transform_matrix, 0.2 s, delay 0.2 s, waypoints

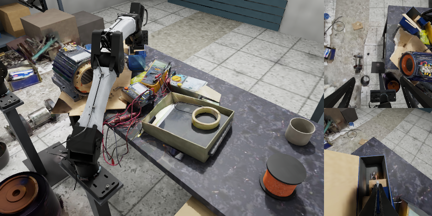R 575 45 109, 54 46 -71, 64 -77 -1, 6. L 279 342 293, 45 -2 -89, -1 -100 2, 95. Camera -205 -760 635, 59 50 -64, 64 -76 0
right matrix: 0.548 0.641 0.537 0.575 0.450 -0.767 0.457 0.045 0.705 -0.009 -0.709 0.109; gripper: 0.006
left matrix: 0.895 -0.014 0.446 0.279 -0.006 -1.000 -0.020 0.342 0.447 0.015 -0.895 0.293; gripper: 0.095

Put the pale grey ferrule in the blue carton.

right matrix: 0.478 0.691 0.542 0.579 0.467 -0.723 0.509 0.061 0.744 0.010 -0.668 0.092; gripper: 0.002
left matrix: 0.894 -0.015 0.447 0.279 -0.006 -1.000 -0.021 0.341 0.447 0.016 -0.894 0.293
